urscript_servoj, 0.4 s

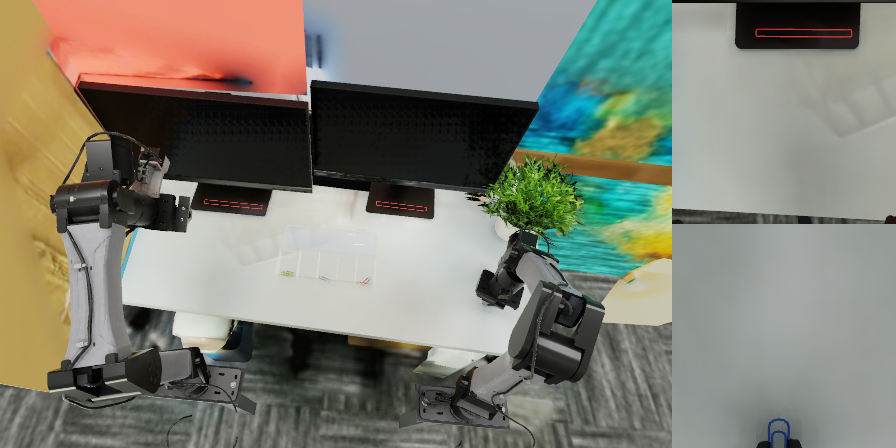R joints -19 96 55 -48 2 5, 257 -396 13, -1 -1 -100, -39 -92 2, 8. L joints 13 76 99 -84 6 12, 274 359 305, 48 2 -88, 0 -100 -2, 91. Camera -107 -3 966, 51 2 -86, 8 -100 2
servoj([-0.3230, 1.6801, 0.9554, -0.8403, 0.0327, 0.0789]) # right
rq_move(232) # right
servoj([0.2309, 1.3271, 1.7262, -1.4626, 0.1045, 0.2091]) # left
rq_move(2) # left

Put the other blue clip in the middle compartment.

servoj([-0.2290, 1.5302, 1.0203, -1.0092, 0.0091, 0.2043]) # right
rq_move(248) # right
rq_move(1) # left
